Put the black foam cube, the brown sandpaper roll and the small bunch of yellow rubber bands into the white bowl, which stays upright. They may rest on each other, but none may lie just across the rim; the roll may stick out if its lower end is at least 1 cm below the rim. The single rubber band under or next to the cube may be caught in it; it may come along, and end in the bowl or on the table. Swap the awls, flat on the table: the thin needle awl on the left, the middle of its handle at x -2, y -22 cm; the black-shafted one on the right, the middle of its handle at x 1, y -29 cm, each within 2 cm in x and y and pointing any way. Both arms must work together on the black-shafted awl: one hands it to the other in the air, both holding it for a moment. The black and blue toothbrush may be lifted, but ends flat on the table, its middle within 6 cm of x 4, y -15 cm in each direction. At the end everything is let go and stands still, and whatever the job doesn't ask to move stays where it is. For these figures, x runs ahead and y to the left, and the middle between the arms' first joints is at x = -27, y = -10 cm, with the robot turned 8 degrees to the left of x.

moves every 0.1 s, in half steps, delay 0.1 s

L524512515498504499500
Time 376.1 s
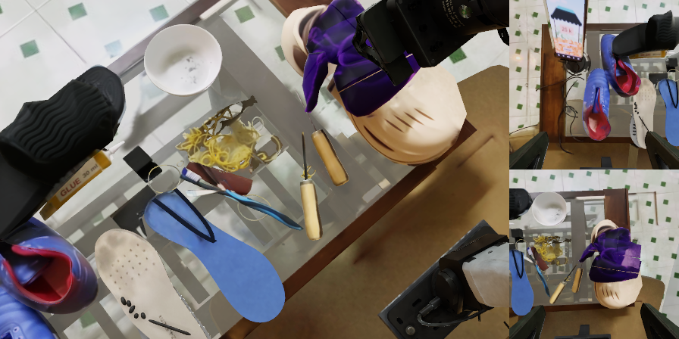C575 R534614319471589536578500562093 L427614230469588536575500566092

L546526529496510499500
L582544549494516498490
L602550556494516498490
L615556562494514498489
L613558562493510499493
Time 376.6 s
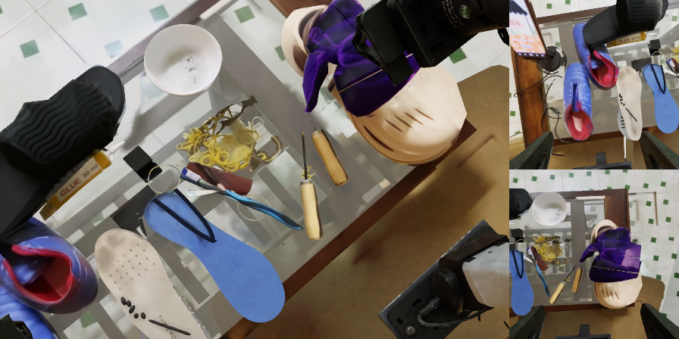C575 R534614319471589536578500562093 L443622240478591536585500552081

L610562563493508499490
L607562563493508499493
L607566566491508498491
L609572567489508498494
L610572568487508497491
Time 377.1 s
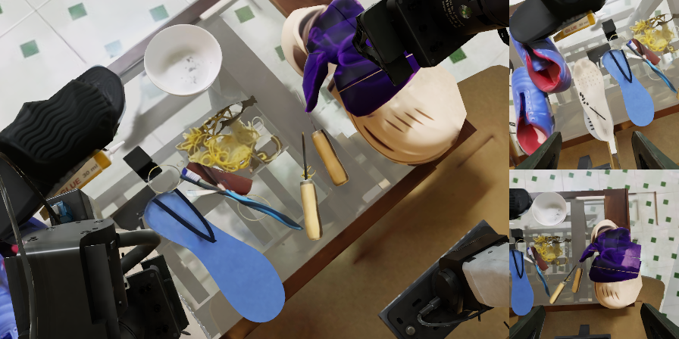C575 R534614319471589536578500562093 L470635255486593534593501536066

L610572568490510497493
L610568571491512498490
L613564574493514496493
L615560578494514498491
L617556582497514495494
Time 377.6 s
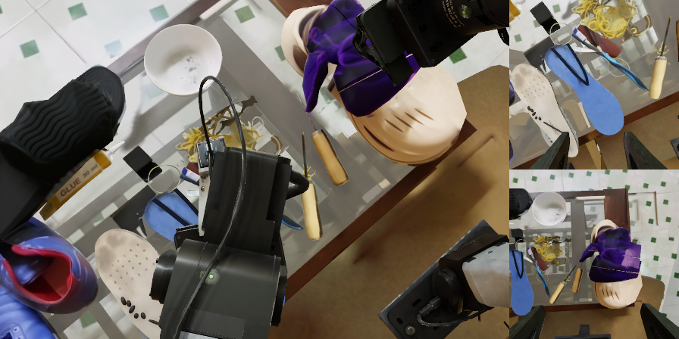C575 R534614319471589536578500562093 L495652269492596525598503521051

L614564579498512496494
L611574577500510494500
L591570560500504494500
L572564546
L542532531504496495500
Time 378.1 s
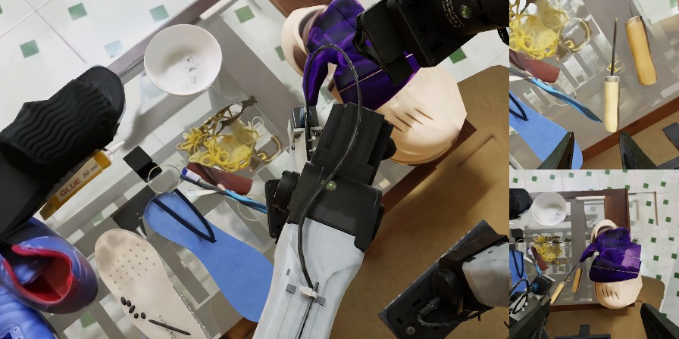C575 R534614319471589536578500562093 L516669283495597522599503511044

L524508521504496495500
L512492513504496495500
L511492515505498497500
L509494511
L509496511
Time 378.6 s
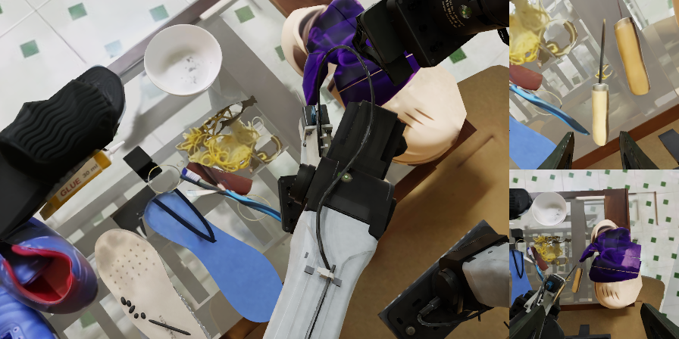C575 R534614319471589536578500562093 L519672285495597522599502512044

L509496511
L509496511
L509496511
L509496511
L509496508
L506498505
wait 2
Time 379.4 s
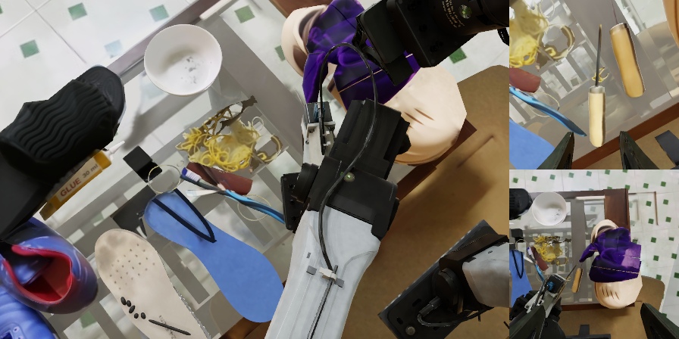C575 R534614319471589536578500562093 L520671286496597524599501512044

hold
L490536499496496502500
L480572496493494502500
L475588492489498504500
L476592485486502507500
L477572490489502507500
L480554493492502503500
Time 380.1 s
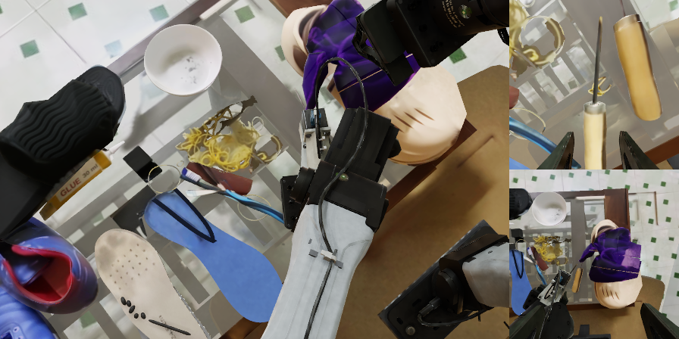C575 R534614319471589536578500562093 L520682288496597524599501513044

L481536489492502503469
L480524486492502503469
L482518484495502503486
L482518484495502503492
L482518484493502502492
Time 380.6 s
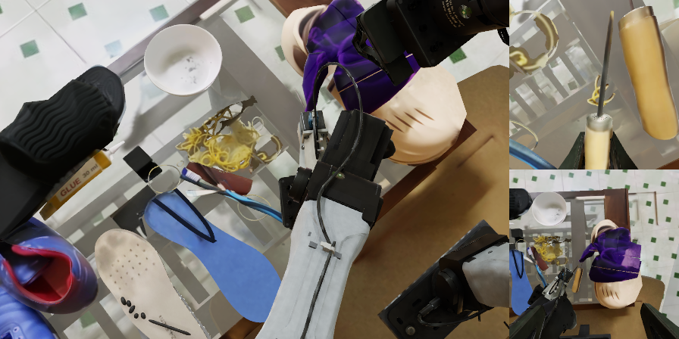C575 R534614319471589536578500562093 L520685289496597523599501512022

L480518483492500503492
L485466493499500502490
L489414501504500498490
L490388505507500498490
L496370517515500495490
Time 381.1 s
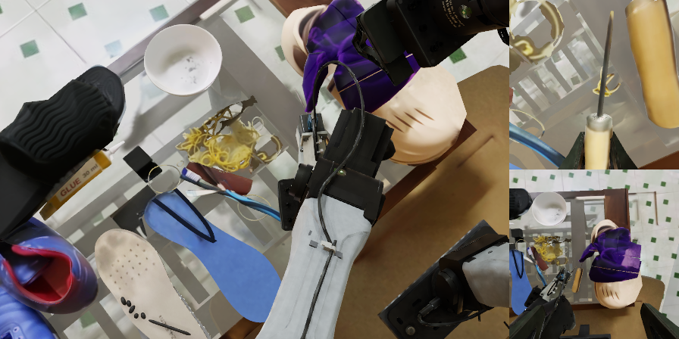C575 R534614319471589536578500562093 L519683287494598519599504512022

L495396515515500495490
L492434509511500496490
L492470501
L493484496500500500490
L493484496
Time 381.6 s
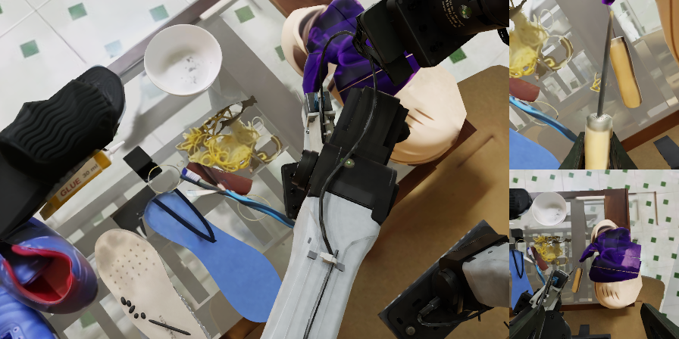C575 R534614319471589536578500562093 L520671289496597524599501512022

L491484498
L493484499
L493484499
L493484499
L493484499
L491486498
L493486499
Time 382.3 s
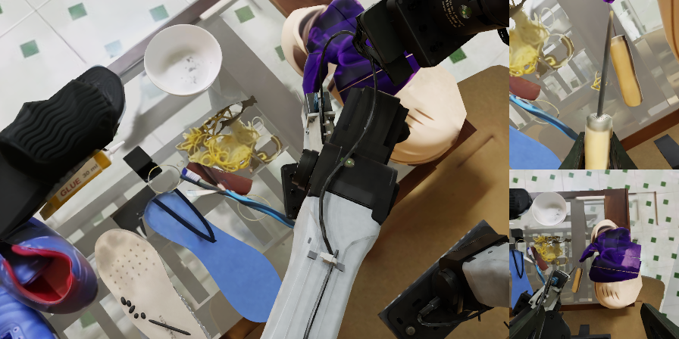C575 R534614319471589536578500562093 L520671289496597523599501512022

L494486500
L494486500
L494486500
L494486500
L494486500
L494486500
L494486500
L470468482
L448450463
R491524489497486492491 L408428429503492500490
R483548477493470484491 L384416408504484498490
R469584460488446474482 L371426395503470500490
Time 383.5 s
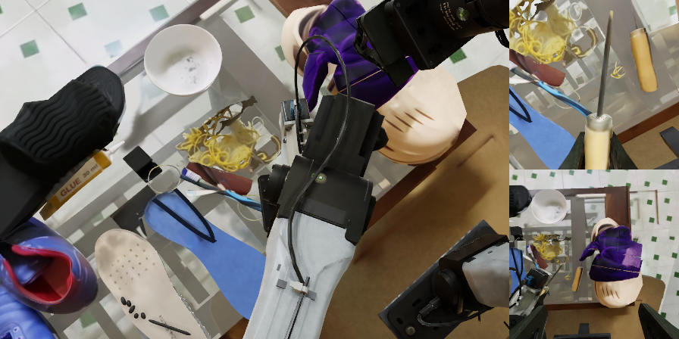C575 R534616318472590534577499564087 L511664282495597524599501516022

R461604451486428467486 L367442391501460498490
R458618445486416461480 L365464387498446499490
R456622444485410459486 L364474386497434500490
R459626449487414460481 L362478387497426500490
R464630453487418463487 L359480387499422502490
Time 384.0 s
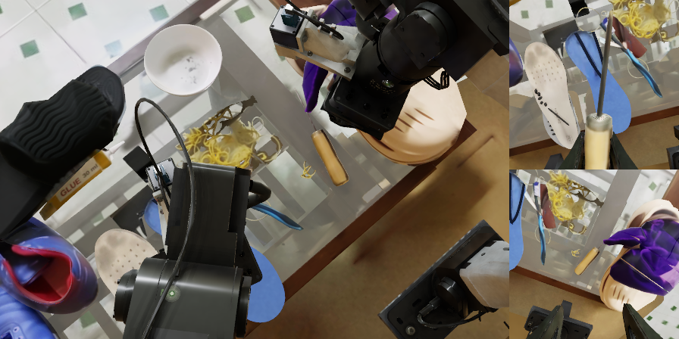C575 R525640306485598510537496593055 L483651261489597522588500547022

R474634462489434470488 L379486401499430502490
R482636469491446477494 L400490414497442503490
R493616481495466485500 L442500445497464503490
R500594487498480490500 L473508467495482503490
R502552494498490496500 L493512478496494502490
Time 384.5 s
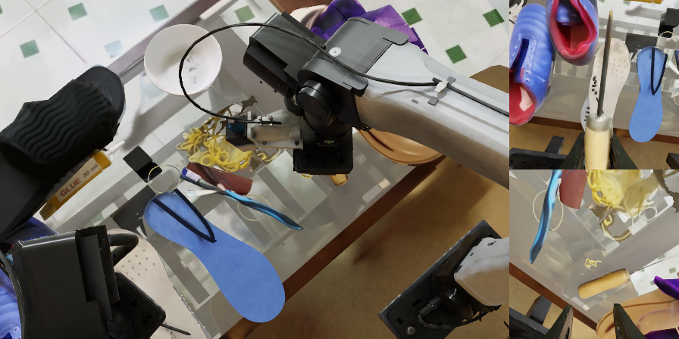C575 R520668300500600500500500600040 L462646247482597517563498577022

R502522494500494497500 L496512480493496502490
R497504497 L494512482495496503490
L496512483496496502490
L495512485496496502490
L495512485496496502490
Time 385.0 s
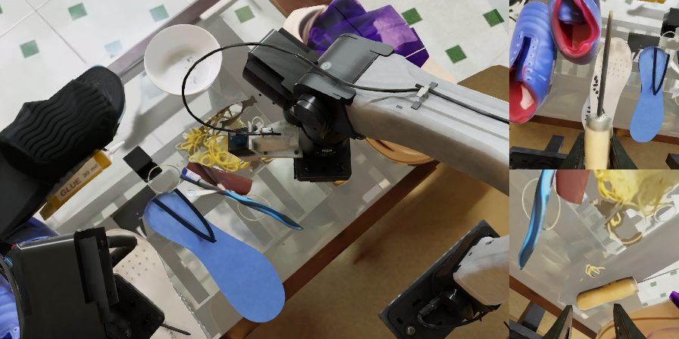C575 R521672300502600500498500600040 L462646246482597516563499578022

L495512485496496502490
L495512485496496502490
L495512485496496502490
L495508488
L497502492
L497500495
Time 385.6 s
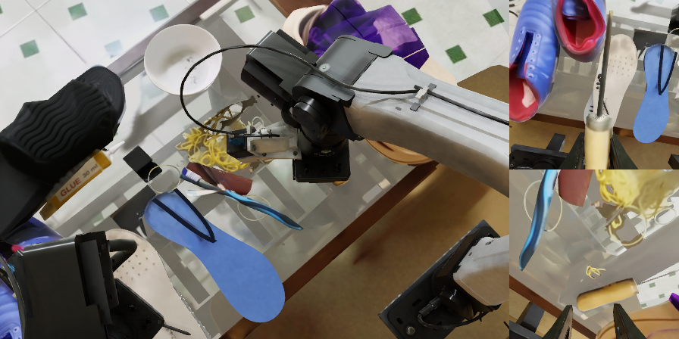C575 R520672299502600500497500600040 L462647245482597514562500579022

hold
hold
hold
R497522500500504500500
R493544502500506500500
R498560499497506497500
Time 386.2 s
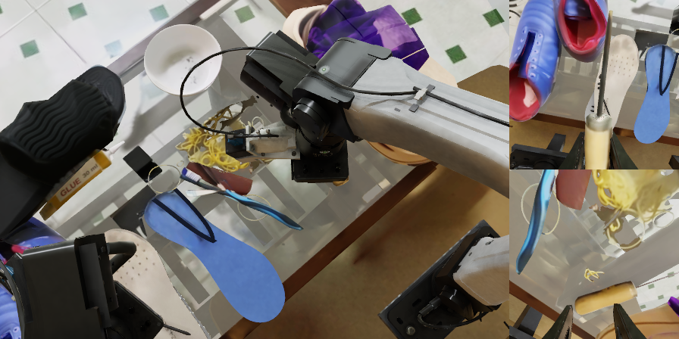C575 R519674300500600501497499600040 L461647244481597514561500579022

R503564497495506496500
R504548495497506497500
R504534495497506497500
R503524497
R501522498
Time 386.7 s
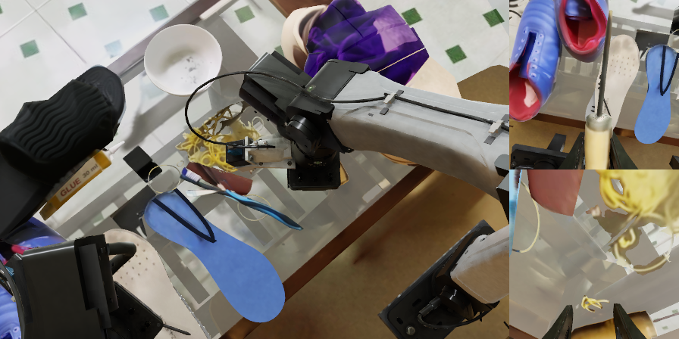C575 R519685300501600500498500600040 L461647244481597514561501579022

R503514497498504499495
R503508497498504499495
R503508497498504499494
R504508498498504499494
R504508498498504499494
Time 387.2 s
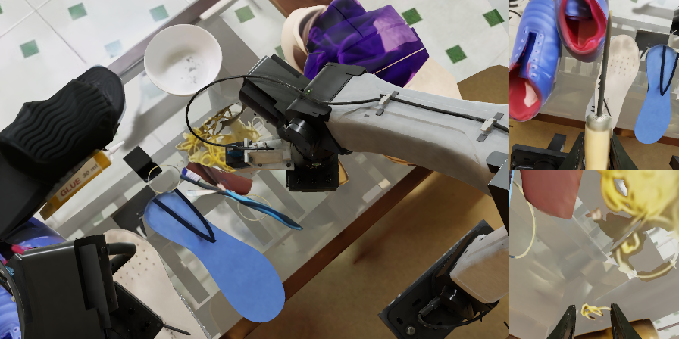C575 R519686300501600500498500600034 L461647244481597514561501579022

R504508498498504499494
R504508498498504499494
R506508500500504497494
R506508500500504497494
R506508500498504496494
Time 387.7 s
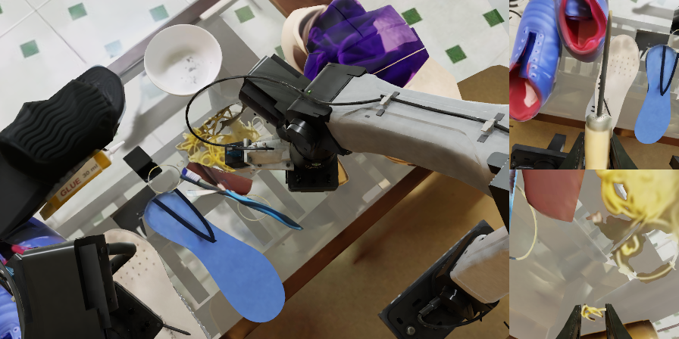C575 R519686300500600500498500600024 L461647244481597514561501579022

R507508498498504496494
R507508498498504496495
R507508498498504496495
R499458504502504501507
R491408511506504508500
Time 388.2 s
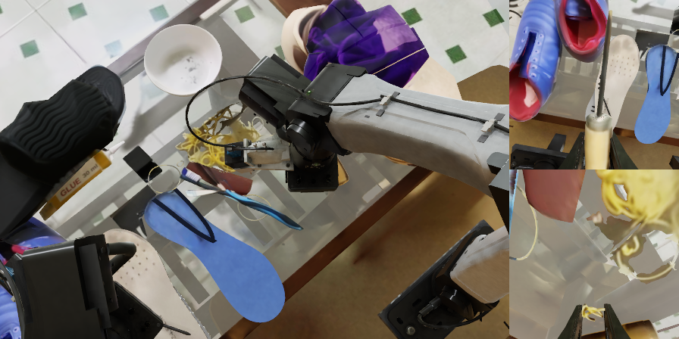C575 R519686299501600500498500600023 L461647244481597514561501579022

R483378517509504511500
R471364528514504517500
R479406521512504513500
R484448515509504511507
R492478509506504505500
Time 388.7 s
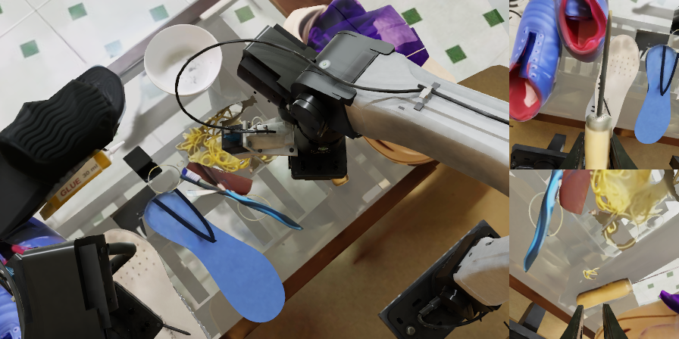C575 R518670300500600501498499600019 L461647244481597514561501579022

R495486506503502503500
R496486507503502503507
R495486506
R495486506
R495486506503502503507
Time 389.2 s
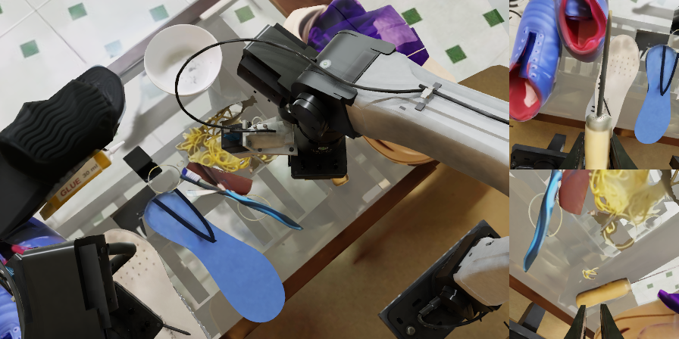C575 R518670300499600501498499600016 L461647244481597514561501579022

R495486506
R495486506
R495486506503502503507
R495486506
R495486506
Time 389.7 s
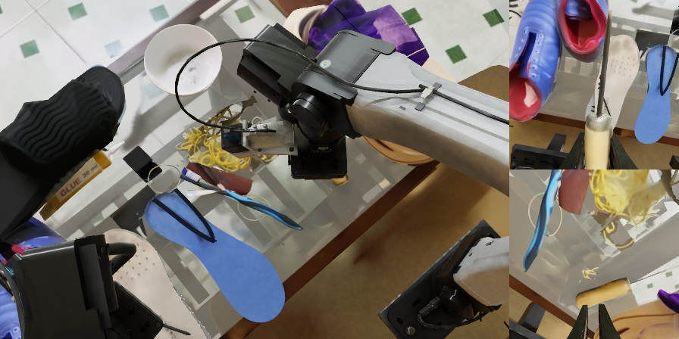C575 R518670300500600501498499600012 L461647244481597514561501579022

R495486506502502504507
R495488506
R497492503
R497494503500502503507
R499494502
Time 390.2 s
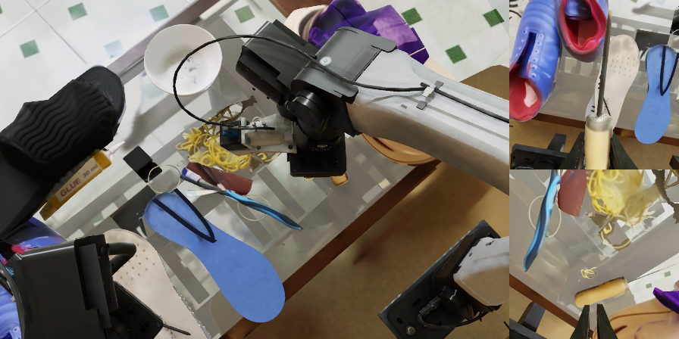C575 R518668301499600502498498600008 L461647244481597514561501579022

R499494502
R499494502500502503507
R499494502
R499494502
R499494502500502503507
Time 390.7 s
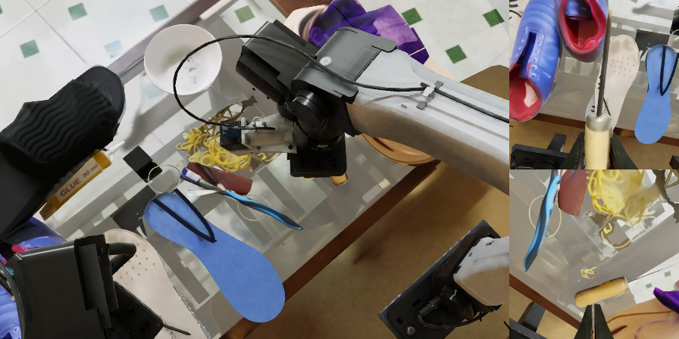C575 R518668301499600502498498600004 L461647244481597514561501579022

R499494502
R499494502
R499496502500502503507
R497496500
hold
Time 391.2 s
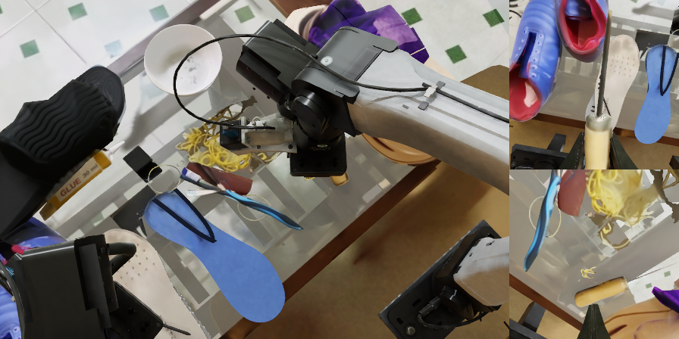C575 R518668301499600502498498600000 L461647244481597514561501579022

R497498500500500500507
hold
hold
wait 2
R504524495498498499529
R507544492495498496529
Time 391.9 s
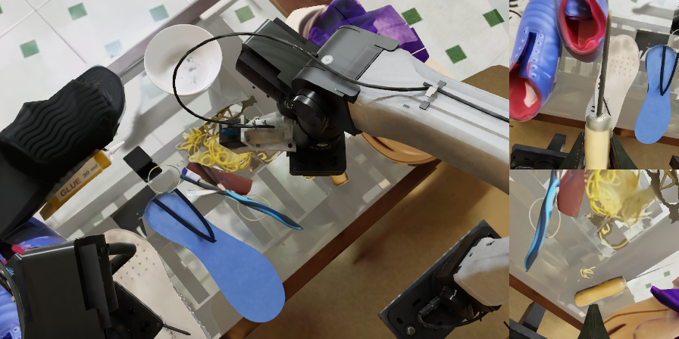C575 R518668301498600503499497600007 L461647244481597514561501579022

R513566488494496492528
R520582480491496489514
R520588480491496489507
R520586480491496489500
R518572482491496489500
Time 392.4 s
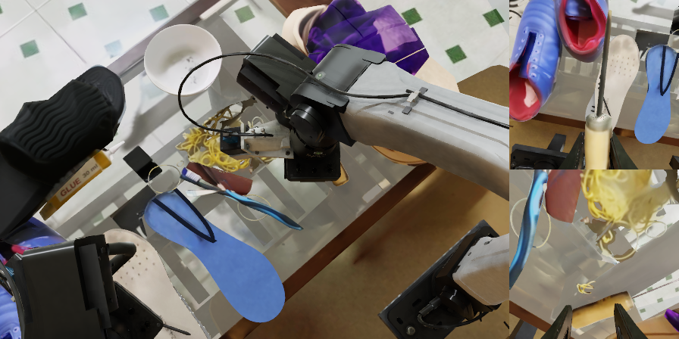C575 R517677301497600504499496600042 L461647244481597514561501579022

R518562482491496489500
R517546483492496491500
R517534483494496492500
R517528483494496492500
R517528483494496492500
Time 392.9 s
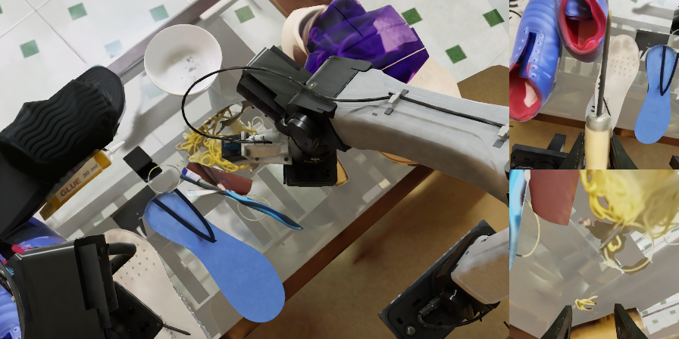C575 R517682301499600502499498600042 L461647244481597514561501579022

R517528483494496492500
R517528483494496492500
R516528485494496492500
R516526485494496492500
R513522488494496495500
R510518488495496496500
R510516488495496496500
R509516489495498496500
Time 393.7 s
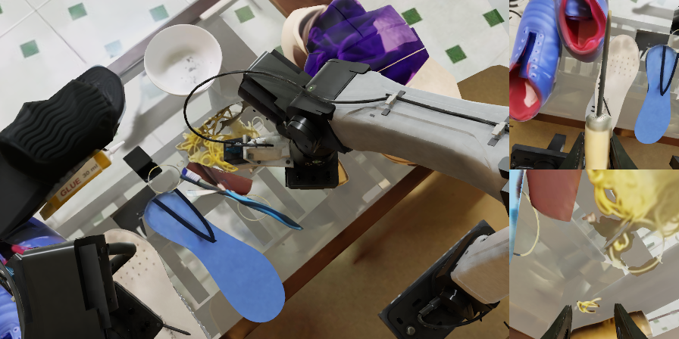C575 R518684300500600501498499600042 L461647244481597514561501579022

R509514489495498496500
R509514489495498496500
R509514489495498496500
R509514489495498496500
R509514489495496496500
R509514489495496496500
R509514489495498496500
R509514489495498496500
R509514489495498496500
R520522489494496495500
R532528490494496492500
R532534488492496491500
R526536491492498493500
R521530491494498495500
